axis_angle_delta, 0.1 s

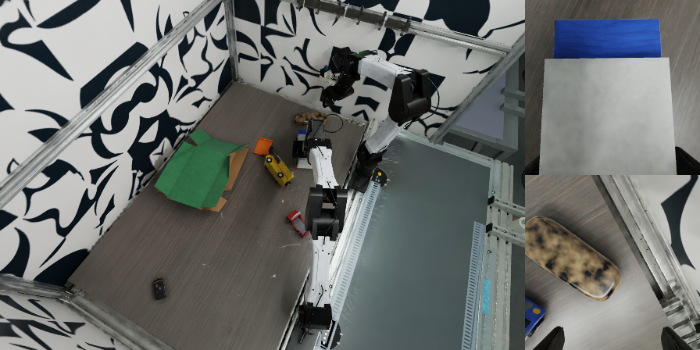R 231 -495 130, 23 -12 -97, -50 -87 -1, 74. L 236 -262 58, 20 -50 -84, -92 -38 0, 92. Camera 127 384 944, 22 -45 -87, -90 -44 0

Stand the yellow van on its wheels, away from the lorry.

right position: 0.0 0.0 0.0; rotation: 0.18 0.33 -0.93 0.1; gripper: 7.5
left position: 0.1 1.4 7.2; rotation: -0.65 -0.30 0.70 3.0; gripper: 9.2
